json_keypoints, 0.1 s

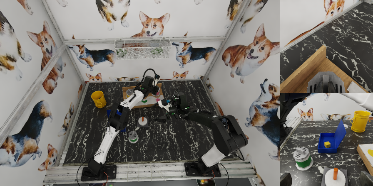R 298 -35 173, -3 98 -21, 100 3 1, 90. L 573 -88 113, 62 -57 -54, -67 -74 0, 8. Camera -119 58 878, 64 -1 -77, -3 -100 -1
{"right": {"points": [301.2, -152.8, 198.0, 242.7, -37.2, 172.3, 352.8, -33.8, 173.1]}, "left": {"points": [498.6, -19.7, 177.1, 563.8, -98.3, 112.6, 582.5, -77.8, 112.6]}}

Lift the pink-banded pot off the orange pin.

{"right": {"points": [300.8, -152.8, 198.0, 242.4, -37.1, 172.4, 352.8, -33.9, 173.1]}, "left": {"points": [502.2, -16.1, 171.8, 550.2, -108.7, 105.4, 593.2, -67.1, 105.4]}}
